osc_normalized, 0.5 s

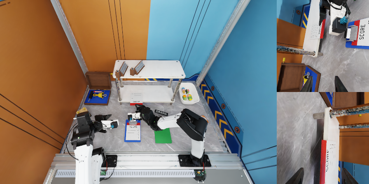R 350 76 90, 79 50 -36, 40 4 92, 60. L 205 243 201, 71 -49 -51, -64 -15 -75, 35. Camera -143 75 863, 65 -1 -76, -1 -100 1

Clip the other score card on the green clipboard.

[0.063, 0.005, -0.072, 0.002, 0.005, 0.000, -0.25, -0.004, -0.005, -0.006, 0.000, 0.005, -0.007, 0.25]
